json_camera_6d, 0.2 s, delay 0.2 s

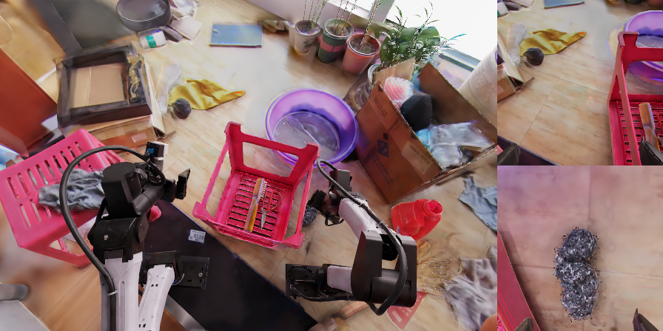R 262 156 926, -2 23 97, 82 56 -12, 73. L -208 9 675, 22 -49 84, 96 25 -10, 91. Camera 1001, 2 -43 -90
{"right": {"position": [0.262, 0.156, 0.926], "rotation": [0.568, -0.798, 0.202, 0.823, 0.556, -0.115], "gripper": 0.073}, "left": {"position": [-0.208, 0.009, 0.675], "rotation": [0.158, -0.834, -0.529, 0.963, 0.248, -0.103], "gripper": 0.091}}

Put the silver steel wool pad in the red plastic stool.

{"right": {"position": [0.255, 0.170, 0.936], "rotation": [0.561, -0.790, 0.247, 0.827, 0.548, -0.126], "gripper": 0.073}, "left": {"position": [-0.208, 0.009, 0.675], "rotation": [0.158, -0.834, -0.529, 0.963, 0.248, -0.103], "gripper": 0.092}}
